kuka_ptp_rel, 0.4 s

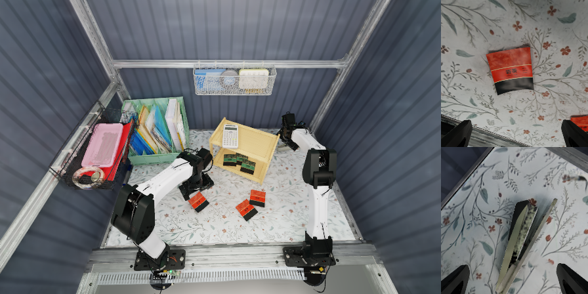R joints 1 137 117 -41 21 46, 575 -356 86, 46 -35 -81, -75 -65 -14, 88. L joints -31 95 73 -70 0 -61, 243 155 121, -1 0 -100, 50 -86 0, 87. Camera -122 59 881, 64 -1 -77, -2 -100 0

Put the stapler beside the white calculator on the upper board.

R: PTP_REL {A1 -0.09, A2 -0.57, A3 -1.10, A4 0.79, A5 -0.28, A6 -0.17}
R: GRIP(88.4)
L: GRIP(88.4)
